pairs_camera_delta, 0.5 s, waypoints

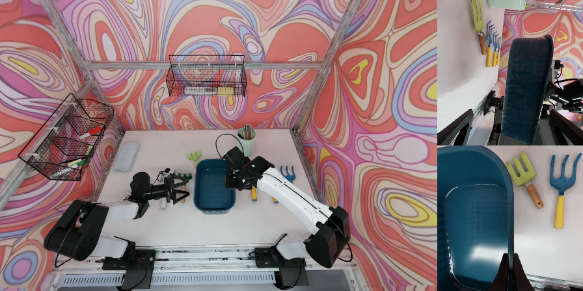R 61 159 777, -19 35 92, 98 12 15, 6. L -140 183 805, 96 -11 24, 9 -72 -69, 96. Camera 899, 0 -64 -77

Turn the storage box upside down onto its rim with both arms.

R: position x=-2 y=-7 z=-2 rotation rx=+1.6 ry=-0.7 rz=+0.7 grip=-6 | L: position x=+4 y=-8 z=-23 rotation rx=+5.9 ry=+8.0 rz=+1.0
